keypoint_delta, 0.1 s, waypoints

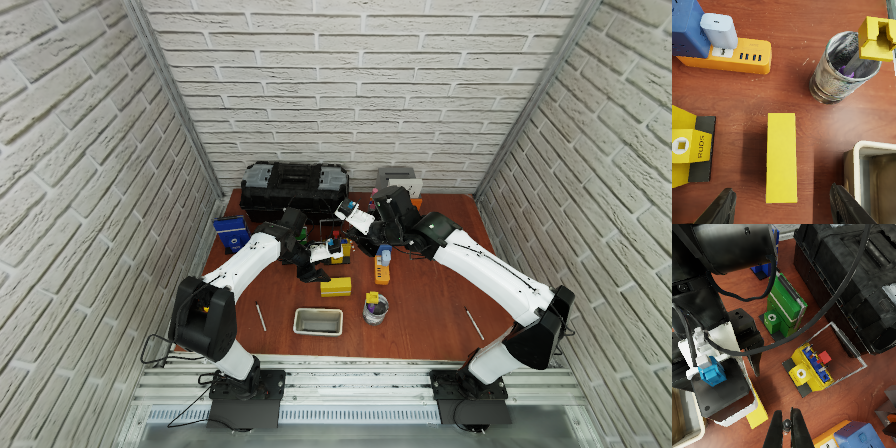R 43 588 428, -63 65 42, 45 -12 88, 5. L -26 726 398, 65 76 1, 5 -3 -100, 59. Camera 885, 1 78 62, 100 -1 0

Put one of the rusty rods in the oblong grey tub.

R493466450517512507512511498 L500500500500500495499500504
